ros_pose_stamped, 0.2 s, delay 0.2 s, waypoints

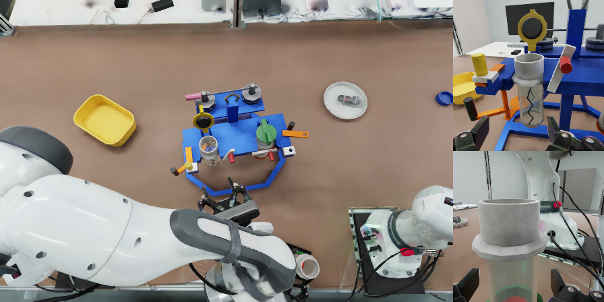R -102 -198 96, 49 -86 -17, -87 -49 -1, 84. L 125 73 251, 87 36 -34, 36 -93 -6, 70. Camera -14 30 934, 33 2 -94, 0 -100 -2
right_pose: {position: {x: -0.1018, y: -0.1979, z: 0.0955}, orientation: {x: 0.660, y: -0.387, z: 0.557, w: 0.322}}
right_gripper: {position: 0.0840}
left_pose: {position: {x: 0.1247, y: 0.0732, z: 0.2514}, orientation: {x: -0.808, y: -0.132, z: -0.560, w: 0.129}}
left_gripper: {position: 0.0700}

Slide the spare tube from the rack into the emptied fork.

right_pose: {position: {x: -0.1022, y: -0.1973, z: 0.0955}, orientation: {x: 0.661, y: -0.387, z: 0.555, w: 0.324}}
right_gripper: {position: 0.0837}
left_pose: {position: {x: 0.1485, y: 0.0700, z: 0.2404}, orientation: {x: -0.798, y: -0.137, z: -0.579, w: 0.100}}
left_gripper: {position: 0.0699}
